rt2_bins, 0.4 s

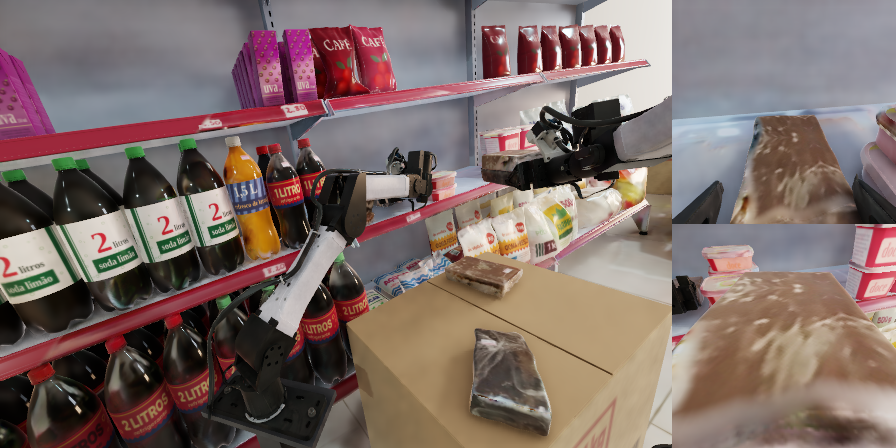R 537 -176 647, 83 47 -30, 49 -87 -1, 76. L 641 190 625, 72 67 -14, 68 -73 -1, 92. Camera -252 -8 827, 87 40 -30, 36 -92 -18

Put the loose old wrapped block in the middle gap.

0 128 128 128 128 128 128 156 127 129 128 129 128 130 1
